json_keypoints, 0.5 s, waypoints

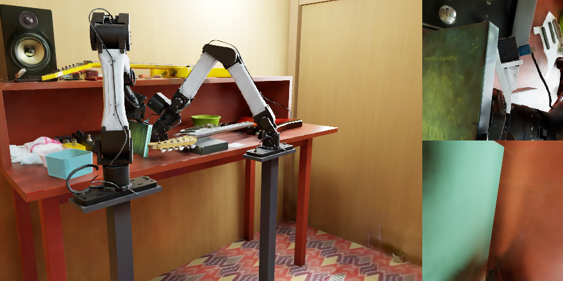R 367 13 12, 20 69 -70, 4 -72 -70, 0. L 365 13 130, 38 -63 -68, 5 -72 70, 16. Camera -748 692 312, 71 -67 -21, -68 -73 0
{"right": {"points": [342.7, -69.9, 95.4, 366.3, 20.1, 19.0, 367.2, 5.8, 5.1]}, "left": {"points": [319.6, 88.5, 211.5, 365.7, -0.1, 142.6, 363.8, 25.8, 117.5]}}

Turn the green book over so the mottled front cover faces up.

{"right": {"points": [337.5, -86.4, 101.0, 361.2, 1.4, 22.1, 361.9, -13.2, 8.5]}, "left": {"points": [316.3, 78.4, 212.7, 364.1, -7.1, 141.4, 362.0, 16.1, 119.4]}}
